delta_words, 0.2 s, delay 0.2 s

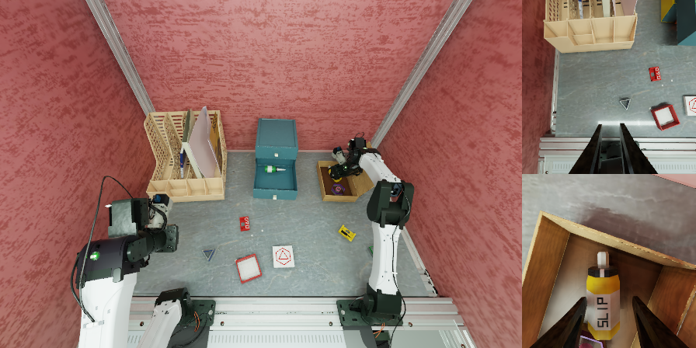R 393 767 615, -12 93 35, 95 0 31, 59. L -262 565 224, 0 86 50, 100 0 0, 26. Camera 799, 1 78 63, 100 -1 0

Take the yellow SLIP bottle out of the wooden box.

R left 4 down 8 away 2 tipaway 0 open 1 L tipaway 0 open 1
